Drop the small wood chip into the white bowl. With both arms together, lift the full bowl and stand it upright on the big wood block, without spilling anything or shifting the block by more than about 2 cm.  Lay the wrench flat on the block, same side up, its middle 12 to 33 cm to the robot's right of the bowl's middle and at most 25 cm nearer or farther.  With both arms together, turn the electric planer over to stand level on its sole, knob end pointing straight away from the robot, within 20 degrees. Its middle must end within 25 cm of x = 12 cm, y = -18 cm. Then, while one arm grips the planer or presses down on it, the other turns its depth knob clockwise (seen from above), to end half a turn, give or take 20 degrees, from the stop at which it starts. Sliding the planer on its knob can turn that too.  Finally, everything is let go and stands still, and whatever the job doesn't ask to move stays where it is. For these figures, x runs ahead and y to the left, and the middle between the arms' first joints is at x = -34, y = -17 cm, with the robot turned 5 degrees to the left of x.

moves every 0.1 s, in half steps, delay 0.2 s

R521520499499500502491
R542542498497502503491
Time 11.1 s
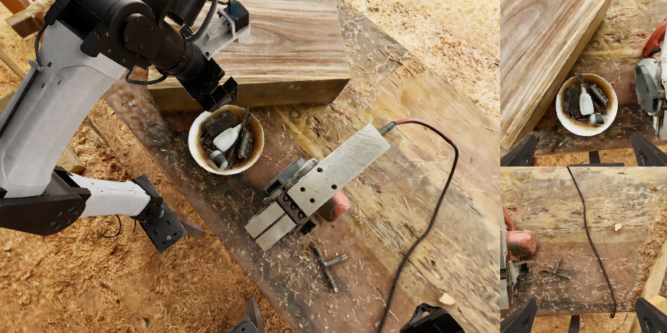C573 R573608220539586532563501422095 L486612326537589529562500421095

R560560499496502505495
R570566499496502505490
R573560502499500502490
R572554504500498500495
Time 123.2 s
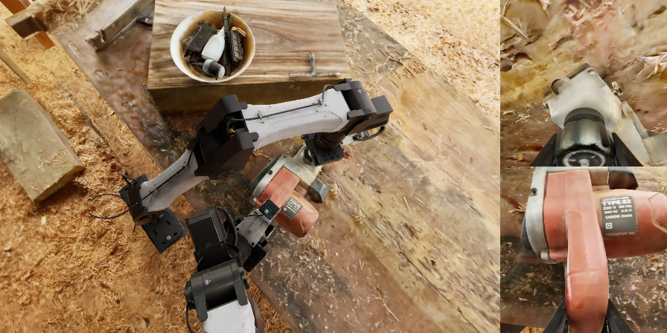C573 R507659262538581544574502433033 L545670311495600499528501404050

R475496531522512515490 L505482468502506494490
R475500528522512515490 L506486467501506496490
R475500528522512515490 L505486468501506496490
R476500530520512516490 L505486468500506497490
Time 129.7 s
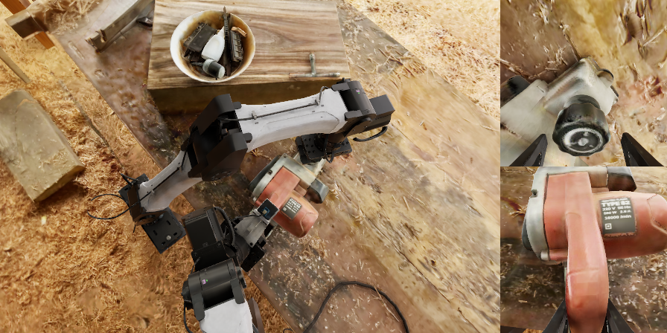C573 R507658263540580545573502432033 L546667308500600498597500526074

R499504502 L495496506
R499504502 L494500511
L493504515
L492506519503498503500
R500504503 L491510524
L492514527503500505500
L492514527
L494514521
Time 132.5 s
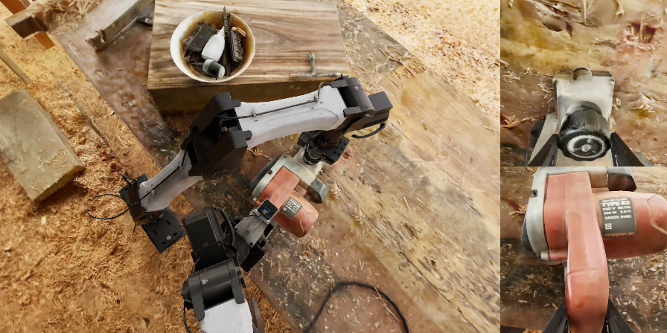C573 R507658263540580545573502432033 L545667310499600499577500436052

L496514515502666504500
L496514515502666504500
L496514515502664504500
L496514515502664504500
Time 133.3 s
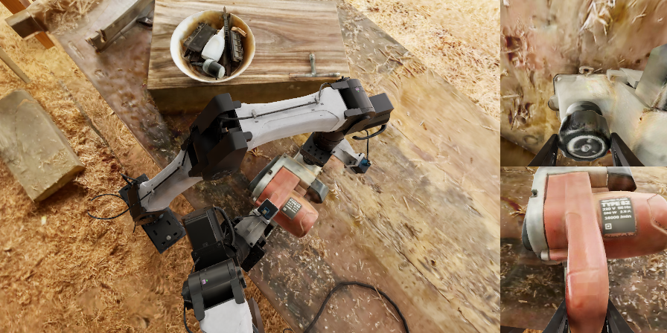C573 R507658263540580545573502432033 L545667311499600501434500425052

L497514516500574503500
L497514516500536503500
L496514517500518503500
L496514517500508503500
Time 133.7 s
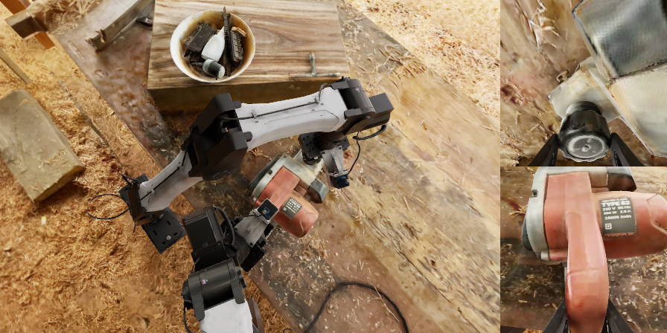C573 R507658263540580545573502432033 L545667311499600500404499471052

L497514516
L497514516
L497514516
L496514517
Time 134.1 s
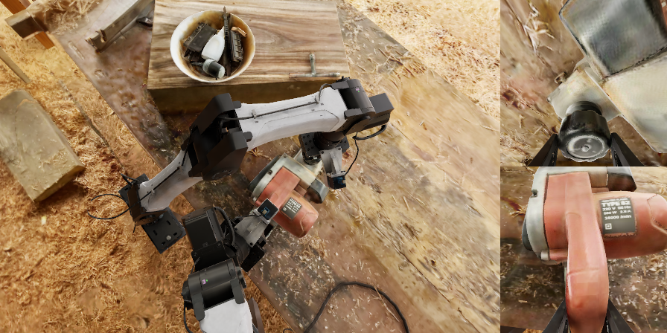C573 R507658263540580545573502432033 L545667311499600500403499477052

L497514516
L497514516
L497514516
L496514517
L497514516
L497514516
L497514516
L497514516
L497514516
L497512516500498503523
L497512516502498501523
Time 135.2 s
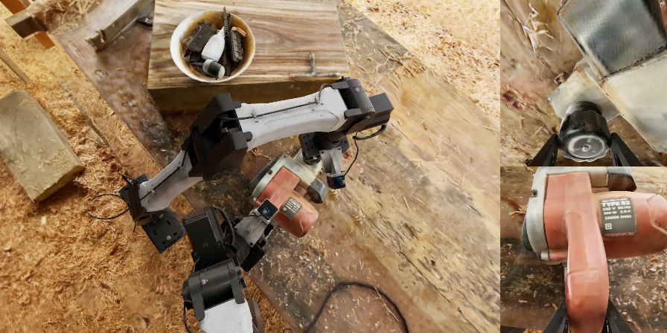C573 R507658263540580545573502432033 L545667311499600500403499478052

L498512509500498500513
L506506487
L508506473496506499500
L507506469494506501500
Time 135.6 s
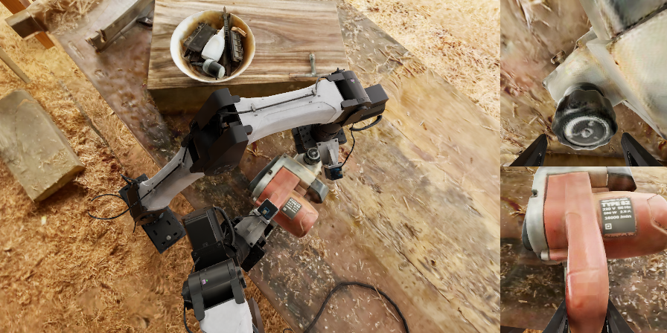C573 R507658263540580545573502432033 L544668317498600503403499474074

L497478475497504495500
L488450477500502487500
L479424481503500480500
L485418483505500478500
L481412498506494474507
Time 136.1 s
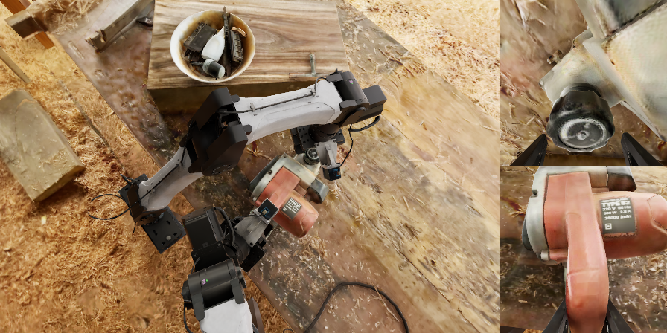C573 R507658263540580545573502432033 L543668317498600503403498475074

L468424508505492478507
L449436513502488481500
L464448507503490484500
L467444507505490481505
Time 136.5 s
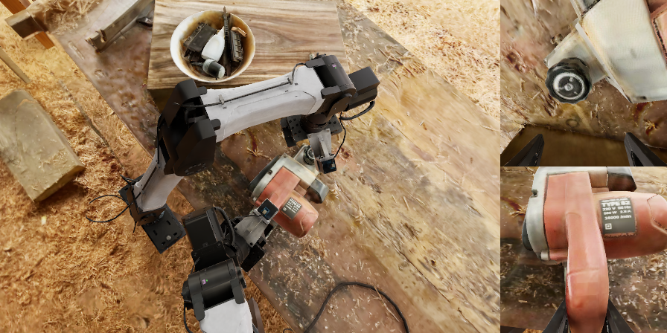C573 R507658263540580545573502432033 L536656319506599508405508471080

L465442505505490481505
L451438510503488480500
L464444507504490483500
R506468512 L452434515506488477505
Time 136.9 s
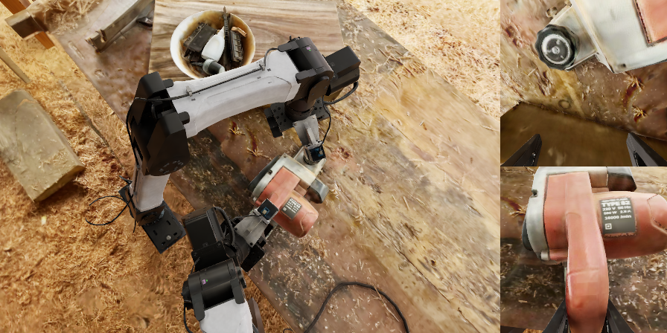C573 R507658263540580545573502432033 L528650324510599512408514464085

R509434520 L437428521507486475505
R510430539500504500490 L427426524506484477508
R515426555504506498490 L437422524507484475505
R522420569511510493490 L449432513506490477500
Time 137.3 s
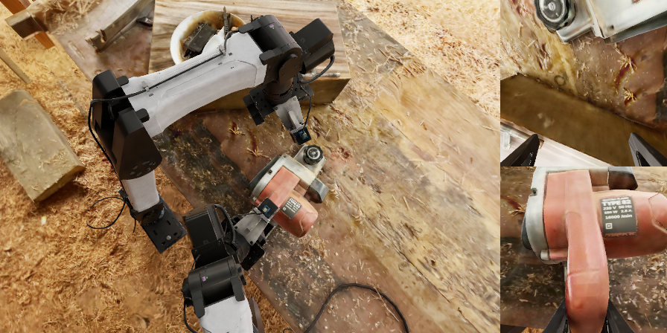C573 R507658263539581544573501432033 L520643330515597517412521457089

R527420563516506490490 L471460495500496484500
R533420583520510485490 L491480482496502489500
R539420601521512483490 L508492473495506491500
R540420597522510482490 L514494470495508491500
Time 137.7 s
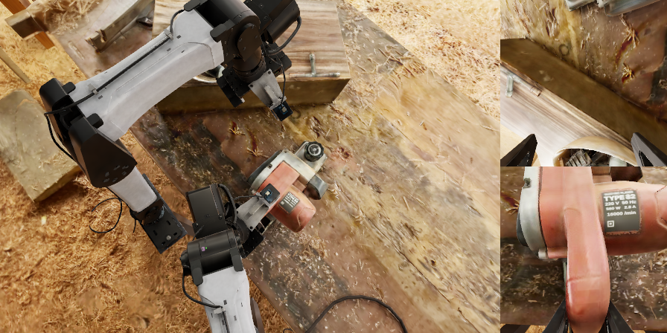C573 R505658267535587534570500428033 L507631338521594526421532448094

R541432599526512480490 L514494470495508491500
R540444594526512477490 L514494470495508491500
R530468568527510476490 L514492470495508491500
R523490539527506476490 L515492471495508491500
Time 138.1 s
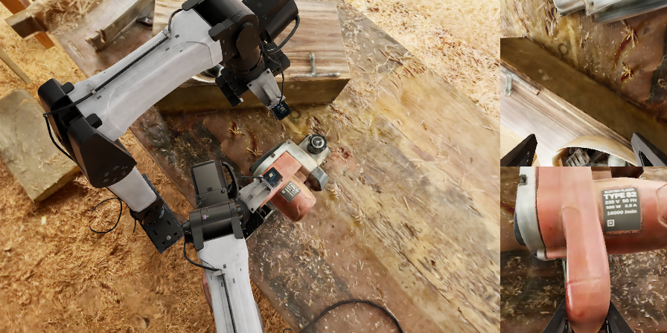C573 R505658275536589529565499424033 L507631338521594525420531448094

R522496523527504476490 L514492473495506491500
R522496523525504479535 L514492473495506491500
R522496523518506481535 L514492473495506491500
R521492519513506484522 L514492473495506491500
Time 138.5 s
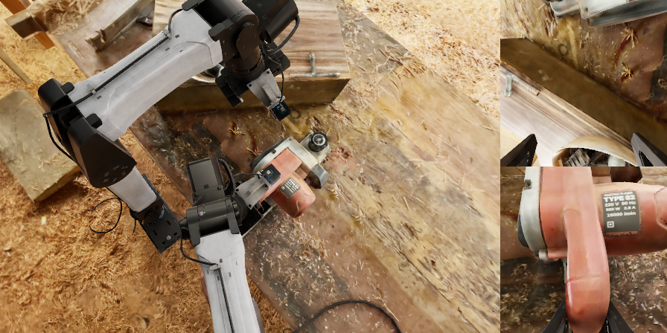C573 R505659278539586534564501423039 L507631338521595525420531448094

R519486508507504488500 L514492473495506491500
R517486501504504488500 L513492474496506492500
R518488497502504488500 L512492476498506493500
R508464483500504487500 L510492478498506493500
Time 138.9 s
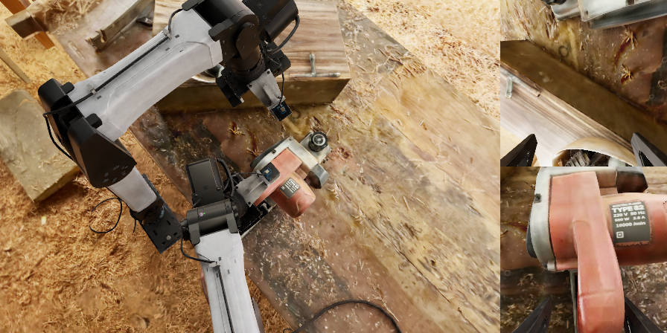C573 R506659281541583538563504423067 L507631338522595524420531449094

R497438472499504489500 L510492478498506493500
R495428471500504490500 L510492478498506493500
R499406466503502490512 L510492478498506493500
R510400459503504490512 L510492478498506493500
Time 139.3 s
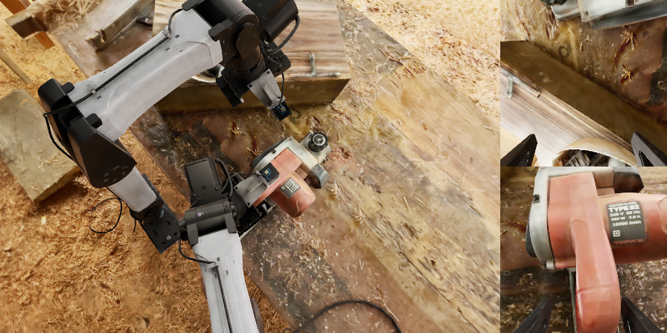C573 R505658280542583537563503422067 L507631338522595524420532449094

R517400457503504490506 L510492478498504493500
R518420465502504488500 L510492478498506493500
R520432465502502488516 L510492478498506493500
R523442465500502487516 L510492478498506493500
